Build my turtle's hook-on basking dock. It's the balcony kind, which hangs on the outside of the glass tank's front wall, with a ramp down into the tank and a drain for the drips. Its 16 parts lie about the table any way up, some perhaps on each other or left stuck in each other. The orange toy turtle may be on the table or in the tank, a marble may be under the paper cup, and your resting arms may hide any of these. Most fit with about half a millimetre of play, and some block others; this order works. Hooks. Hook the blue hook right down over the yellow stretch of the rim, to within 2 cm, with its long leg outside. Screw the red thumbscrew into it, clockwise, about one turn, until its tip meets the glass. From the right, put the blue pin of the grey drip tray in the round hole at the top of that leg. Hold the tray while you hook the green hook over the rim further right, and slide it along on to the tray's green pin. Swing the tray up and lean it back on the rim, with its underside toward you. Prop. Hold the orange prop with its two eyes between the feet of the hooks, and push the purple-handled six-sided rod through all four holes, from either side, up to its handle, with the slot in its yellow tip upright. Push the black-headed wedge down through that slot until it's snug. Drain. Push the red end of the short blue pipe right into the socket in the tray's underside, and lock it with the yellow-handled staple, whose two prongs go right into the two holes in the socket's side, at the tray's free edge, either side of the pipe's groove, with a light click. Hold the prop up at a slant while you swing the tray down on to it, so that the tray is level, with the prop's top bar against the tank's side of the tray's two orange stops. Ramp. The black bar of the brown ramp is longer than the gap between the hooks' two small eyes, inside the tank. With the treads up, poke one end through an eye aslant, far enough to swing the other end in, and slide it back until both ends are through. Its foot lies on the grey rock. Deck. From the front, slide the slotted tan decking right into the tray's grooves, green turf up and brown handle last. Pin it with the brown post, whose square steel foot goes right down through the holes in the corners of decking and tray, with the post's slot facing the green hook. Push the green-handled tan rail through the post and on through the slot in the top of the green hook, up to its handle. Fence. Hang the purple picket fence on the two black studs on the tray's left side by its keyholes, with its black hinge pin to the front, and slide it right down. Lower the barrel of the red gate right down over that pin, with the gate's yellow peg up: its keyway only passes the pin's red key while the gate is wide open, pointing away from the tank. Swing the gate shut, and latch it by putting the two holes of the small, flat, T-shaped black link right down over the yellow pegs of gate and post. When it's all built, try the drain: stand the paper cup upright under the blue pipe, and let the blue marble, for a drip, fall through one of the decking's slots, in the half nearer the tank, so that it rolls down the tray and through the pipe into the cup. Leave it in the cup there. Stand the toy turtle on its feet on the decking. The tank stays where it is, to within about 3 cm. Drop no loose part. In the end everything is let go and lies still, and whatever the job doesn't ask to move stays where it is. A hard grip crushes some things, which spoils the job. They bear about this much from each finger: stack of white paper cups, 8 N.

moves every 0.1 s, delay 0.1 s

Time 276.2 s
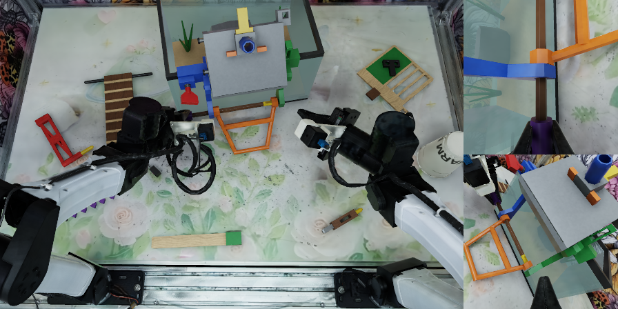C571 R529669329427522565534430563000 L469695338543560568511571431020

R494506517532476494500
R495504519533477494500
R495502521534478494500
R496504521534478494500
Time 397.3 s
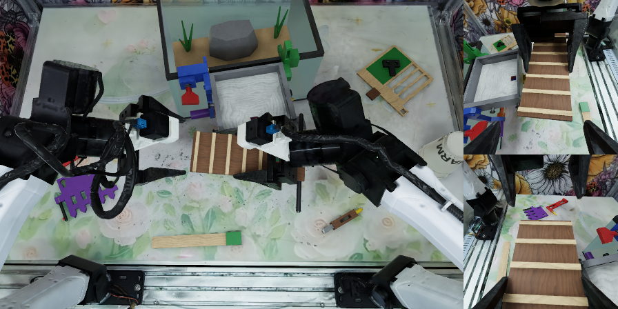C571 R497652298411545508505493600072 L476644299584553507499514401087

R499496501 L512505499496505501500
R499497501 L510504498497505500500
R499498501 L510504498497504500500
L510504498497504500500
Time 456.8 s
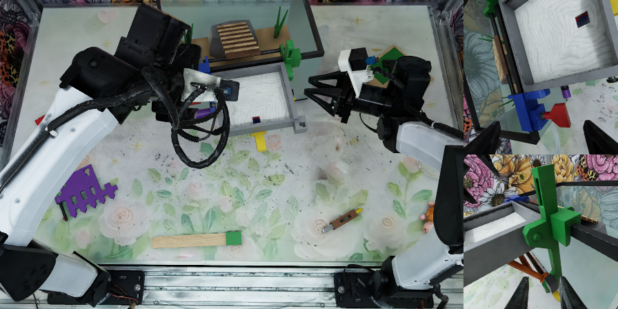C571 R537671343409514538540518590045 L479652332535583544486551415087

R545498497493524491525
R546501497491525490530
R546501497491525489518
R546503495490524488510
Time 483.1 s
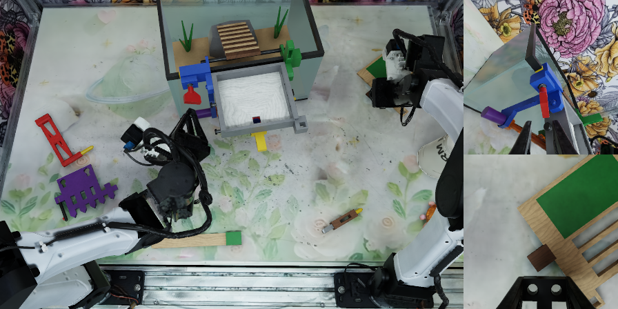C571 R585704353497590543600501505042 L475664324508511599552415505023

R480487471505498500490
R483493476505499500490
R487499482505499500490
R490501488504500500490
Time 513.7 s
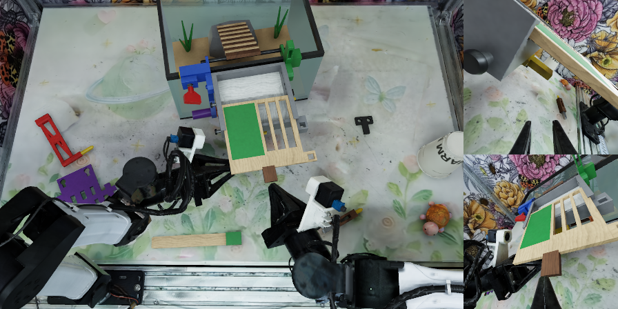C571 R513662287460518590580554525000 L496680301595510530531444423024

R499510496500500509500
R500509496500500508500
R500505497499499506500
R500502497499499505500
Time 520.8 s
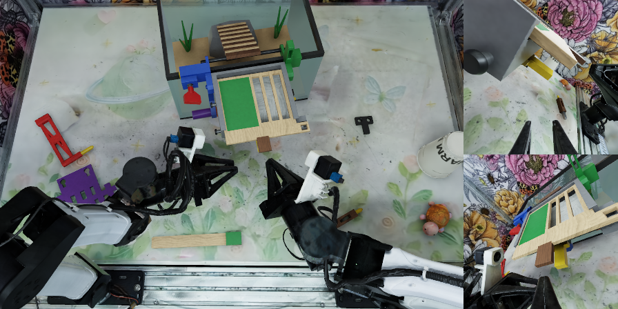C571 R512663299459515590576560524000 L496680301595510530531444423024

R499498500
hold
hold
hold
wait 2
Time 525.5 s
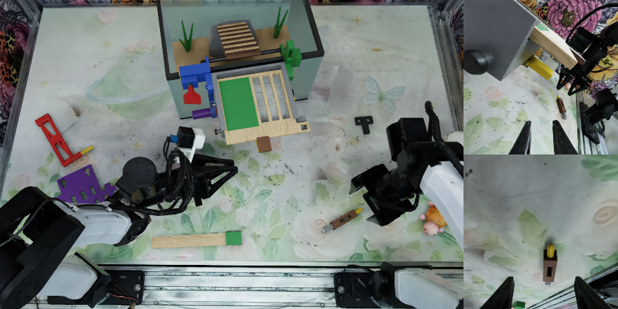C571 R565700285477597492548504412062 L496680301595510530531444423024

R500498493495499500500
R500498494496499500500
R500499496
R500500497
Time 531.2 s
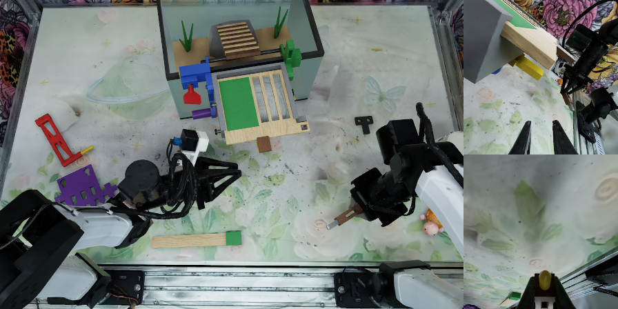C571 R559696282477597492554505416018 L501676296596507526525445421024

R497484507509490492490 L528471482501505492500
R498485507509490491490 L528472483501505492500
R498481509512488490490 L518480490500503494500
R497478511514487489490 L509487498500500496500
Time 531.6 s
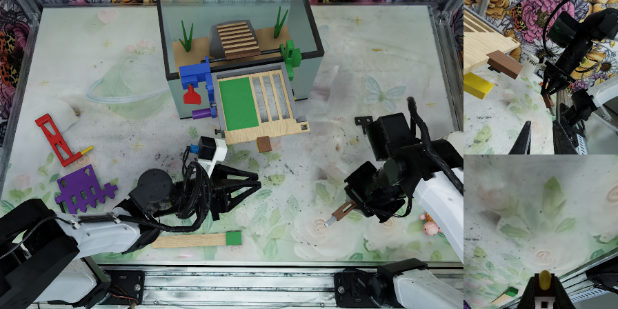C571 R556690285483599499564510424018 L509669289598500517515444418024

R496475514516486489490 L502492502
R496474515517485488490 L501494503
R496473516517485488490 L501494502
R496473517518486488490 L501494502
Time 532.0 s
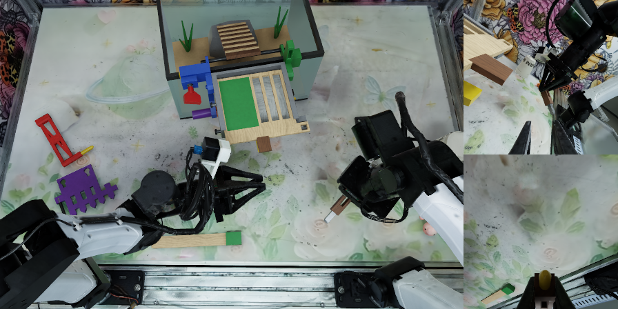C571 R553681288490599512577515438018 L509669289598500518515444419024

R496472519520486489490 L501494501
R496471520521486490490 L501494501
R495469521522486490490 L501496500
R493467523522487491490 L501498500
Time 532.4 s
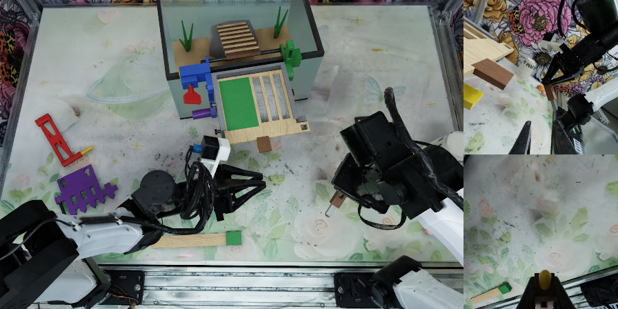C571 R550673291495596527587518454018 L510667290598498519515444419024

R492466524523487492490
R491464526525488493490
R489464527526488494490
R487464529527488495490
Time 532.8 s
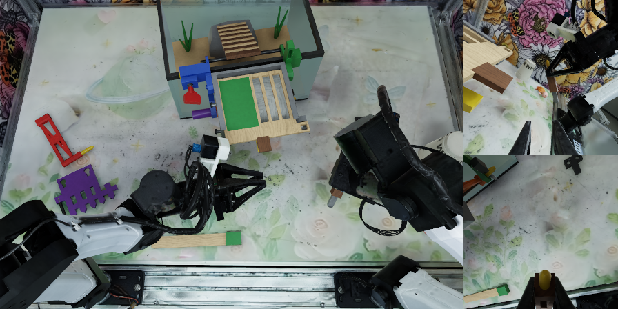C571 R547664295495590543594518472018 L510667290598498520515444419024

R486466530528488495490
R485466531528488496490
R483467531529489496490
R483469531529490496490
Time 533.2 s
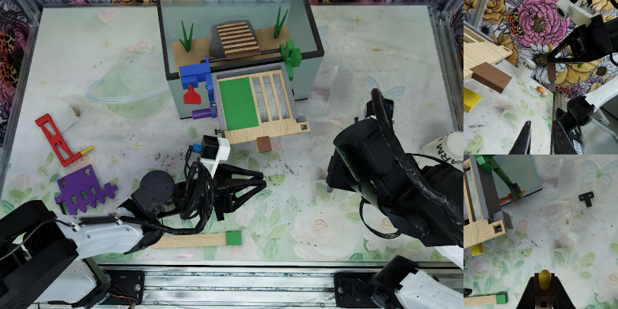C571 R544656300491579560598518490018 L510667290598498519515444418024

R482471531530491496490
R482471531530492496490
R480468531531494497490
R479464532532495497490
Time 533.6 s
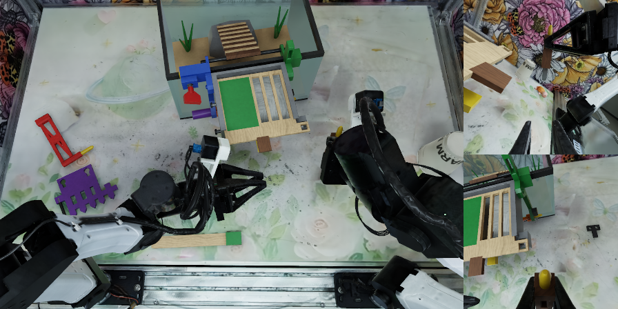C571 R539651306487565575599513506018 L510667290598498519515444418024

R479462531532496497490
R481462530531497498490
R485466524526499500490
R487469521523500501490
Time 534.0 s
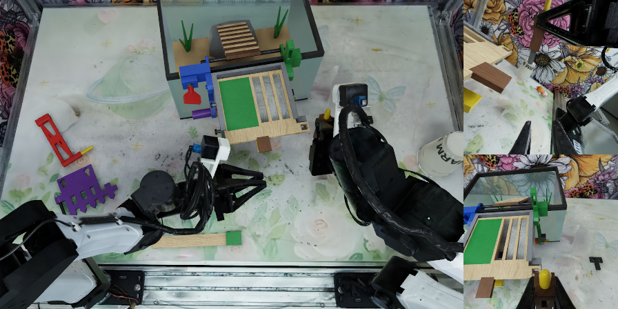C571 R534645313484548586599504516018 L510667290598498519515444418024

R488471519521501502490
R488475517519502502490
R489480515517502502490
R492487512513502503490
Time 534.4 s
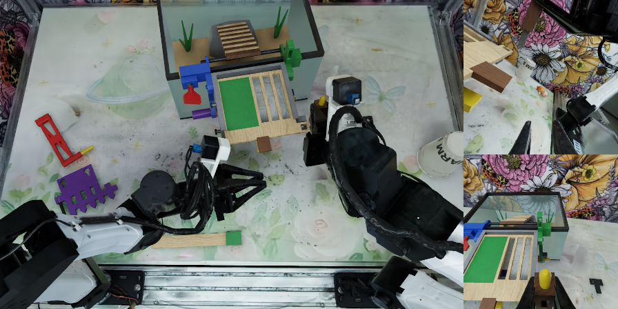C571 R531640316484536592598499518018 L510667290598498519515444419024

R495493509510503503490
R496496508509503504490
R496499507508503504490
R496500506507502504490
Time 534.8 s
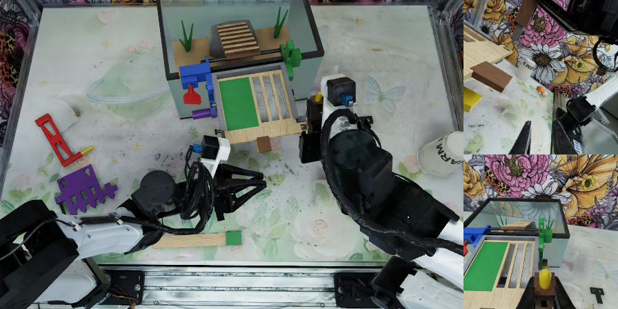C571 R531641318484532593598497518018 L510667290598498519515444419024

R496496505507502504490
R496493505506502505490
R497492504506503505490
R497493504505503505490
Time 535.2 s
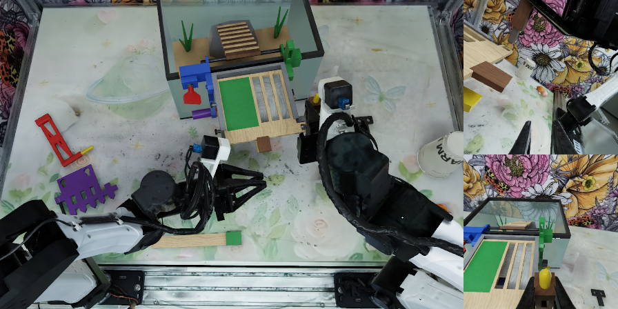C571 R530642318484530594598497518018 L510667290598498519515444419024

R498493504505503504490
R498494504505502504490
R498494503504502504490
R498494503504501504490
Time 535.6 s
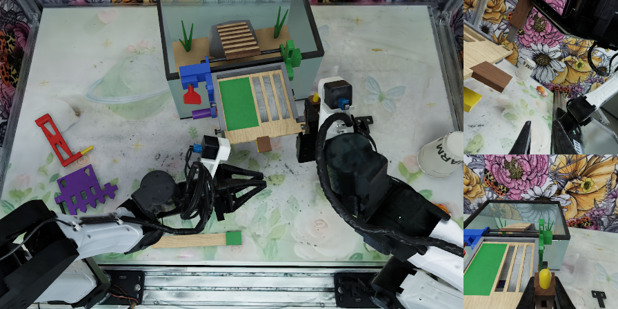C571 R530642319485529595599497517018 L510667290598498519515444419024

R498493502503501503490
R499495501502500502490
hold
hold
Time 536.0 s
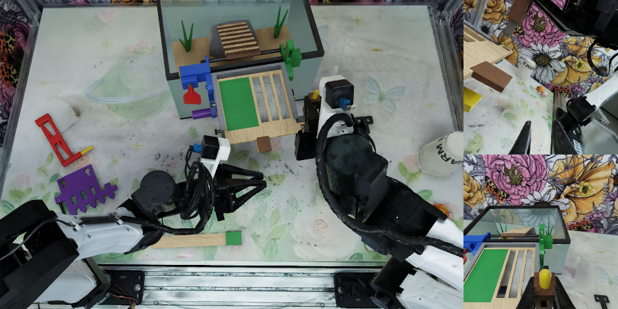C571 R530640319485525596599499516018 L510667290598498519515444419024

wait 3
R500504499
R500506498
R500508497499500499490
R500507497
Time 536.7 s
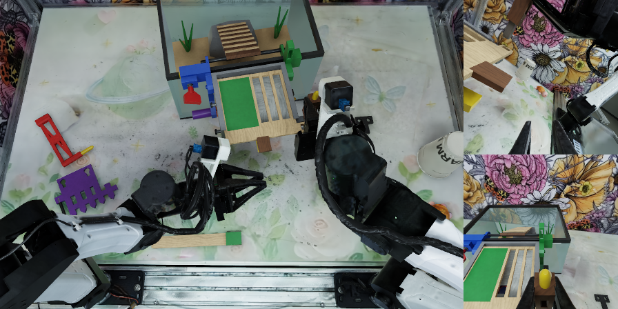C571 R530642319485526595599498516018 L510667290598498519515444419024

R500505496
R501505497500501500490
R502503497
R502500499
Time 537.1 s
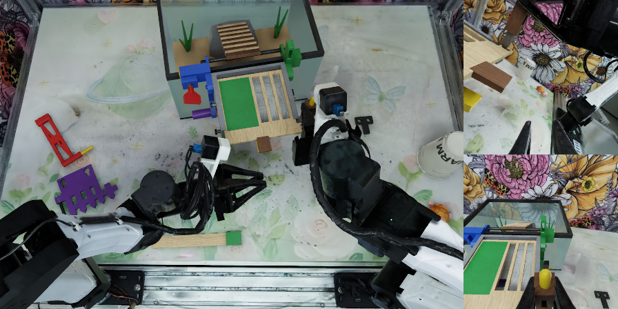C571 R529644318485527595599497517018 L510667290598498519515444419024

R502501499
R502502499
R502502499
R502502499
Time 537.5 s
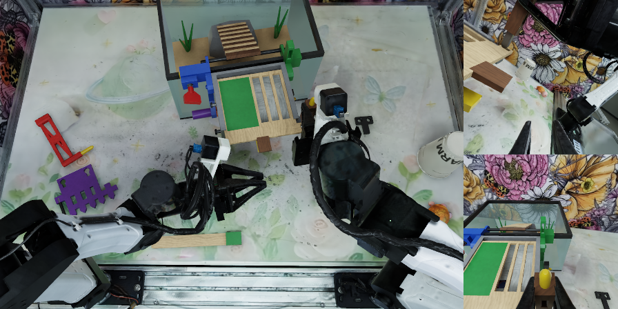C571 R529644318485526595599498516018 L510667290598498519515444419024

R502502499
R502502499
R502502499
R502502499
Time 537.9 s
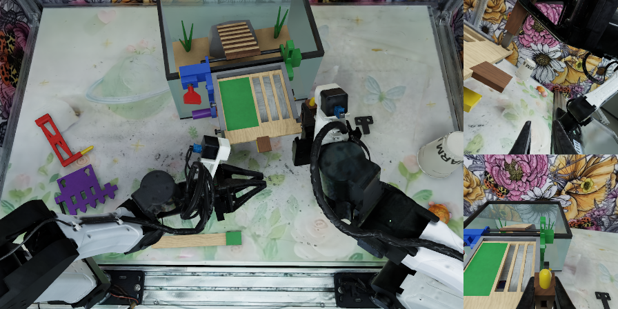C571 R529644318485526595599498516018 L510667290598498519515444419024

R501502499
R501502499
hold
hold
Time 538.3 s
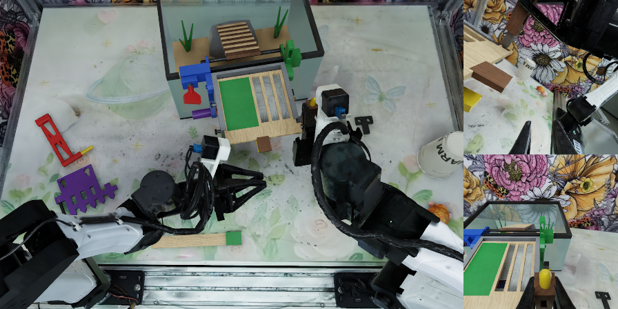C571 R530644318485526595599499516018 L510667290598498519515444419024

R500498500
R500495500
R500495500
R500495500
R500495500
R499495501
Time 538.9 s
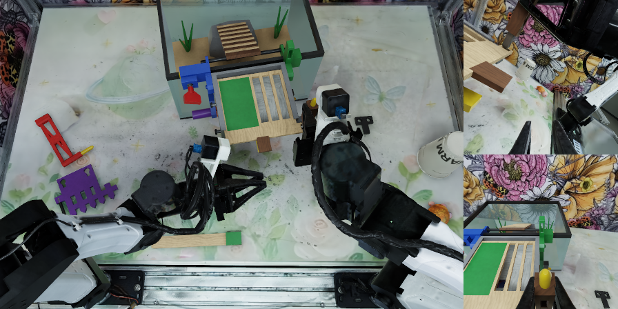C571 R530645318486527595599498516018 L510667290598498519515444419024

R499494501
R499493501
R499494502
R498495502
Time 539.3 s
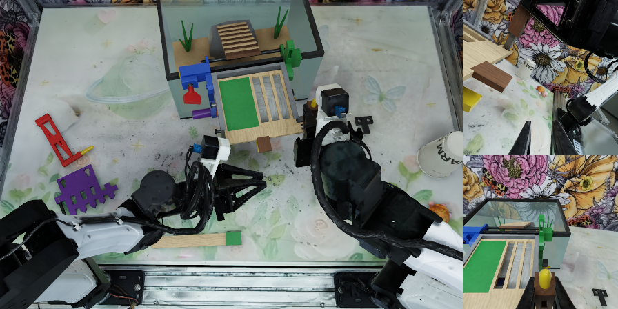C571 R530644318486528595599497516018 L510667290598498519515444419024

R498496502
R499497501
R499496501
R499496501
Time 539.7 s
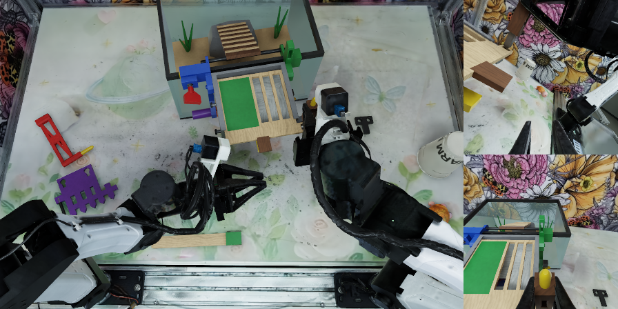C571 R530644318486528595599497516018 L510667290598498519515444419024

R499497501
R500498501
R500499500
hold
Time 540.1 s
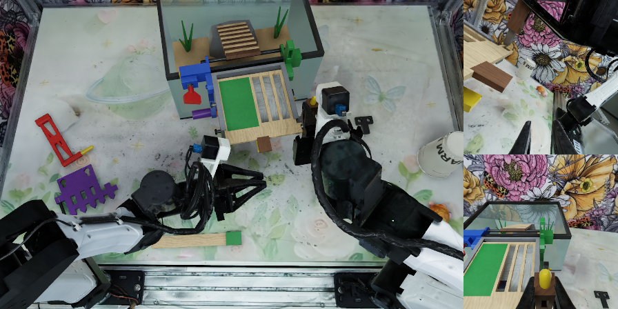C571 R529643318485527595599498516018 L510667290598498519515444419024

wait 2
R501500499
R501500498
R501500497500499500490
R502500496
R502502496
R501505497
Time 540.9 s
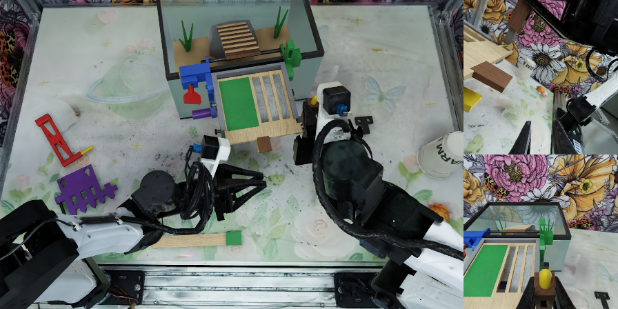C571 R530642318485526595599499516018 L510667290598498519515444419024

R500508498
R500509498
R500511498
R500512498
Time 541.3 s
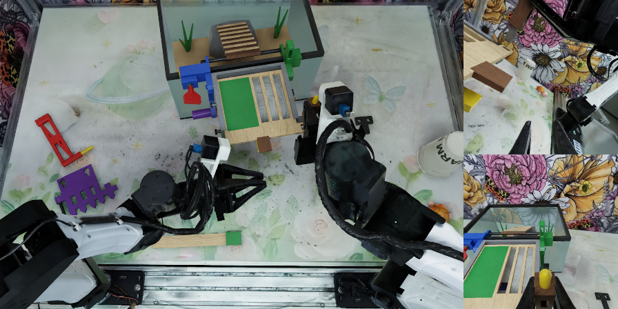C571 R530642318485525596599500516018 L510667290598498519515444419024

R500512498
R500510498
R500509498
R500509498
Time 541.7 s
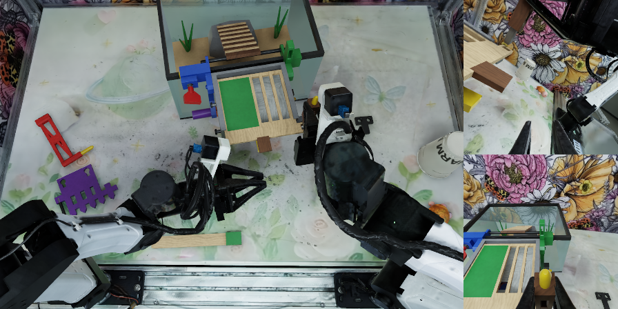C571 R530642318485525596599500516018 L510667290598498519515444419024

R500509498
R500508498
R500504498
R500501498
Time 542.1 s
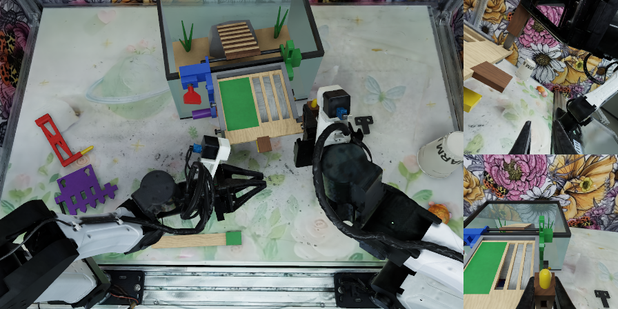C571 R530645317485526595599498516018 L510667290598498519515444419024

hold
hold
R499502500
R499502500
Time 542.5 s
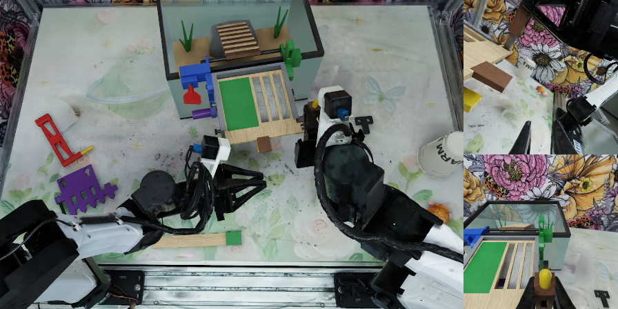C571 R530644317485526595599499516018 L510667290598498519515444419024

R499502500
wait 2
R499502500
R499503500
R500505500
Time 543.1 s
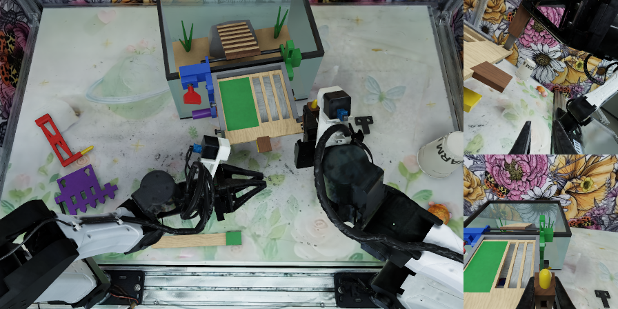C571 R530645317484526595599499517018 L510667290598498519515444419024

R500505500
R500504501
R500505501
R500503501
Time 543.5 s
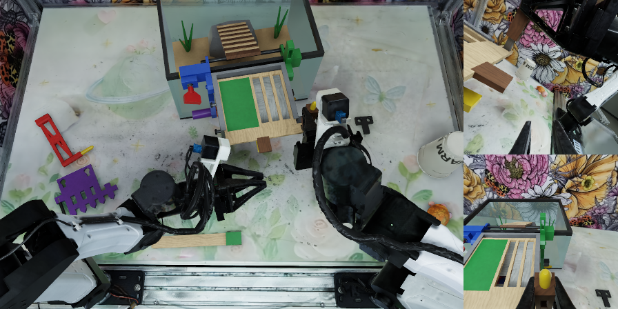C571 R530646317484526595599499517018 L510667290598498519515444419024

R500503501
R501503500
R501503500
R501503500
R501503500
R501503500
R501503500
R501503500
R501503500
R501503500
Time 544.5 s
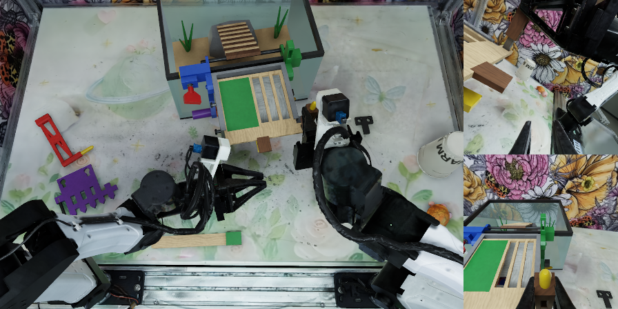C571 R530646317484526595599499517018 L510667290598498519515444419024

R501503500
R501503500
R501500500
R501497500
R501495500
R500492500
R501489500
R500487500
R500487500
R500487500
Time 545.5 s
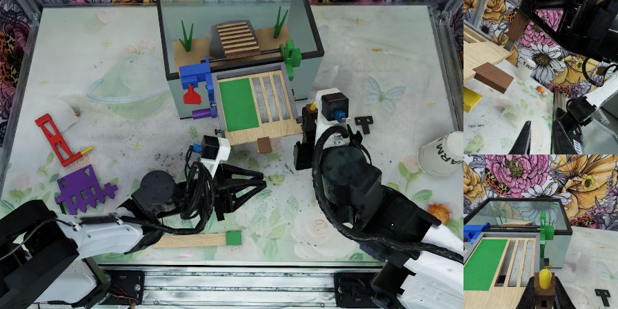C571 R530646317484528595598497517018 L510667290598498519515444419024

R501487501
R501487501
R501487501
R501487501
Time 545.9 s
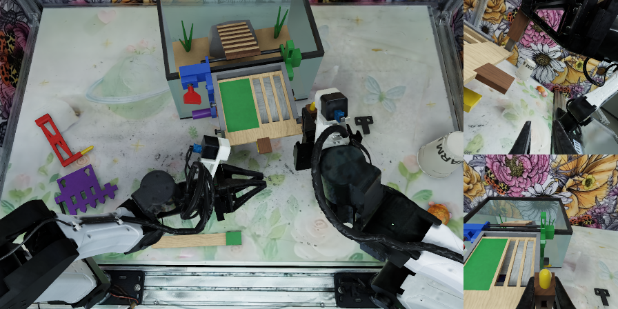C571 R530646317484528595598497517018 L510667290598498519515444419024

R501488501
R501489501502501502490
R500492501
R500495501
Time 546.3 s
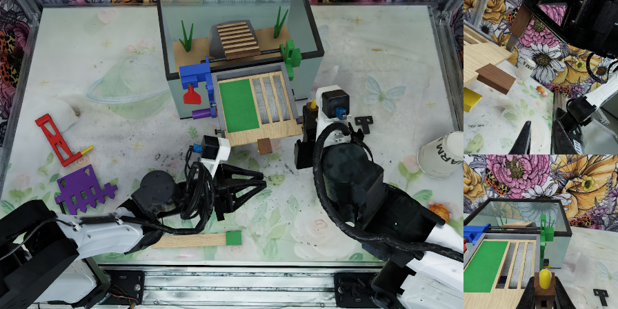C571 R530643317484528595599497517018 L510667290598498519515444419024

R500497501
hold
hold
hold
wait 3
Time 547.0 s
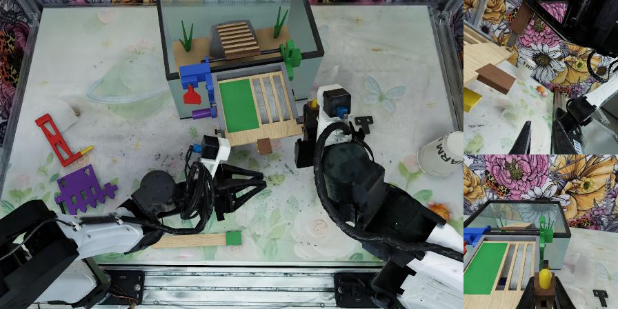C571 R530643317485527595599498517018 L510667290598498519515444419024

hold
hold
hold
hold
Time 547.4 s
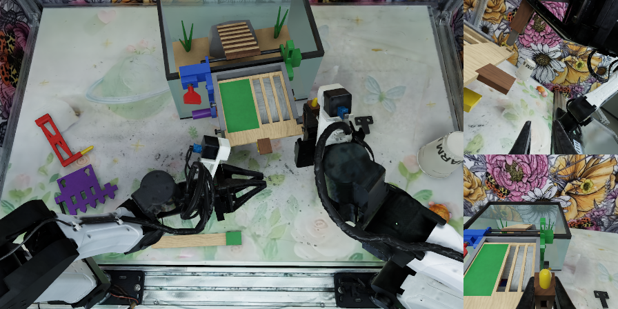C571 R530642317485526595599498516018 L510667290598498519515444419024

hold
R501503498
R501505497
R501506497
R501507497
R501509497
R501510497
R501508497
R501507497
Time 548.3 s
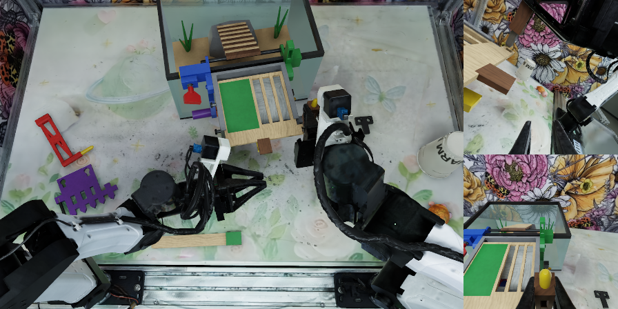C571 R530643317485526595599498516018 L510667290598498519515444419024

R501505497
R501506497
R501506497
R501505498
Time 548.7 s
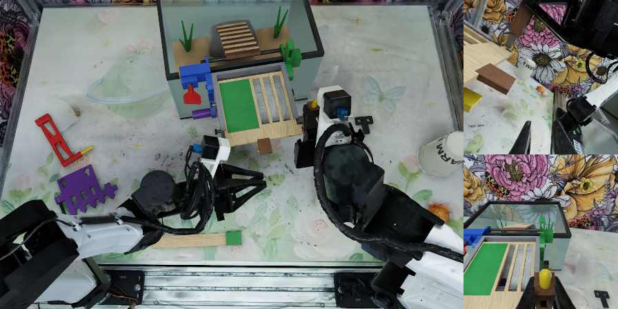C571 R530644317485526595599498516018 L510667290598498519515444419024

R500503499
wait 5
R500501500
R500502500
R500503500
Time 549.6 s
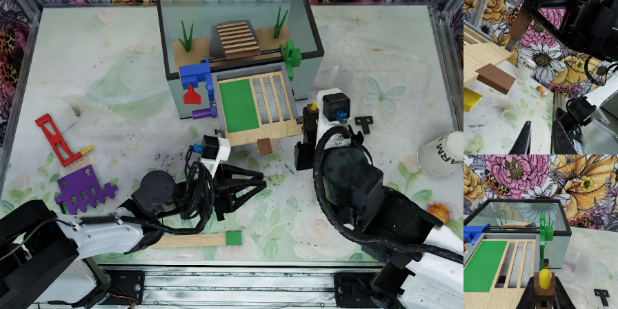C571 R530645316484527595599498517018 L510667290598498519515444419024

R500503500
R500504500
R500505500
R500503500
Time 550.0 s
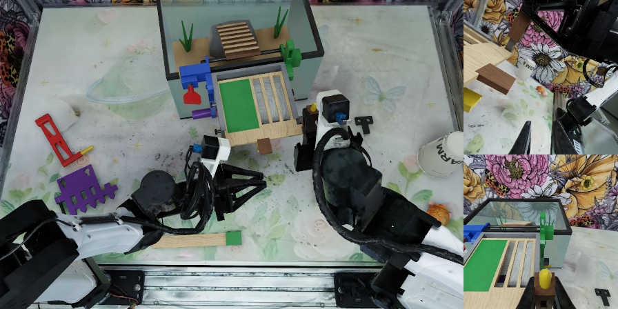C571 R530646316484526595599499517018 L510667290598498519515444419024

R500504500
R500504500
R500503500
R500503500
R500503500
R500504500
R500503500
R500503500
R500503500
R500503500
R500503500
R500503500
R500500500
R500498500
R499495500
R499492500
R499489500
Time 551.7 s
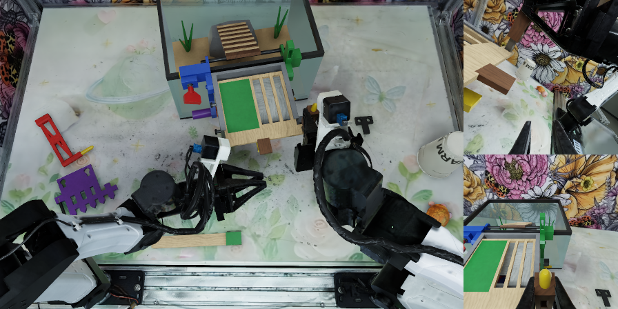C571 R530646316485526595599499516018 L510667290598498519515444419024

R499487500
R499487500
R500487500
R500487500
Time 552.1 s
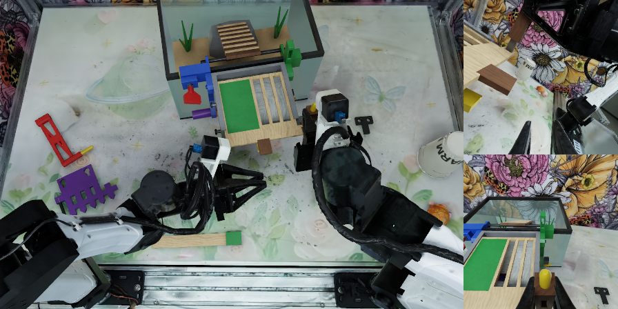C571 R530646316485528595599498517018 L510667290598498519515444419024

R500487501
R500487501
R500487501
R500488501
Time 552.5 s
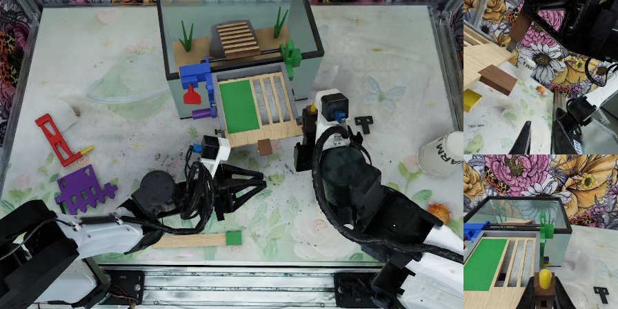C571 R530645316484528595599498517018 L510667290598498519515444419024

R500491501
R500495501
R500498500
R500498500
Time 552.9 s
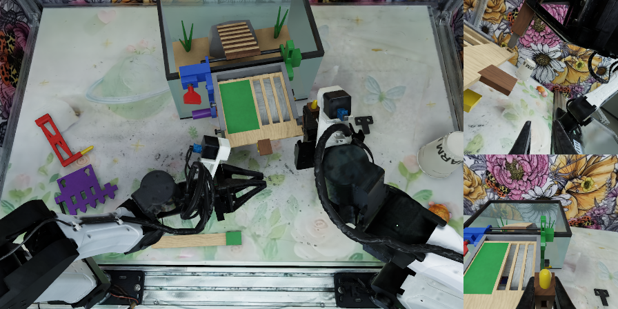C571 R530643316484527595599498517018 L510667290598498519515444419024

R500498500
hold
hold
R500498500
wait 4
R499500499
R500503498
R500504498
R500506499
